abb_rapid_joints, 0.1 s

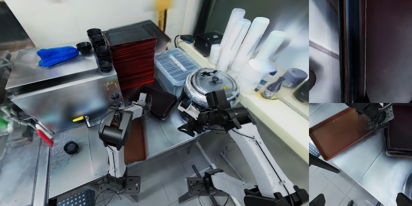R joints 16 63 75 -69 -30 -37, 219 -80 293, 32 62 -72, 89 -46 -1, 86. L joints -15 110 66 -7 -2 -79, 466 111 67, 62 -14 -77, 68 -39 62, 2. Camera -122 64 829, 65 -1 -76, 1 -100 2
T_ROB_R: MoveAbsJ [15.9,63.4,75.5,-68.6,-30.3,-37.2], vmax, fine, tool0;
T_ROB_R: g_MoveTo 86.4;
T_ROB_L: MoveAbsJ [-14.9,109.5,65.8,-7.0,-1.5,-78.9], vmax, fine, tool0;
T_ROB_L: g_MoveTo 2.4;

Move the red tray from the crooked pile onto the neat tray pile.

T_ROB_R: g_MoveTo 87.0;
T_ROB_L: MoveAbsJ [-15.2,111.0,64.6,-3.5,-2.1,-78.8], vmax, fine, tool0;
T_ROB_L: g_MoveTo 0.0;
